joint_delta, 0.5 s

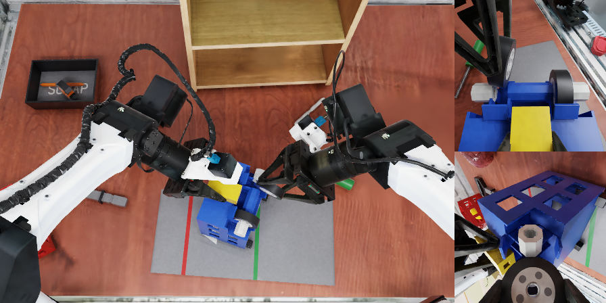R joints 25 88 61 -44 -45 45, 241 -63 153, -9 74 -67, -26 -67 -70, 51. L joints -28 99 70 -50 51 77, 238 27 146, -27 -74 -62, -94 34 0, 30. Camera 22 22 855, 37 0 -93, 0 -100 0

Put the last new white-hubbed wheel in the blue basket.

R504525514485482481459 L500500500499501502470
